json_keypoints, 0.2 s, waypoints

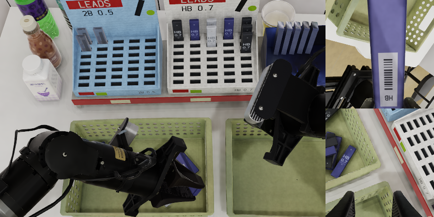R 295 -55 281, 37 57 -73, 92 -34 19, 25. L 186 38 233, 4 -76 -65, 54 -53 65, 19. Camera -3 -3 879, 44 14 -89, 10 -99 -10
{"right": {"points": [250.8, -124.5, 368.5, 274.3, -47.7, 276.5, 315.6, -63.2, 285.1]}, "left": {"points": [180.4, 129.4, 311.3, 196.2, 28.1, 245.9, 175.0, 48.8, 220.4]}}

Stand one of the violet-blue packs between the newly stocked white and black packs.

{"right": {"points": [225.3, -133.0, 385.5, 241.5, -46.5, 300.8, 283.9, -54.8, 312.2]}, "left": {"points": [169.5, 124.9, 341.8, 185.9, 15.4, 292.8, 167.3, 27.9, 269.4]}}
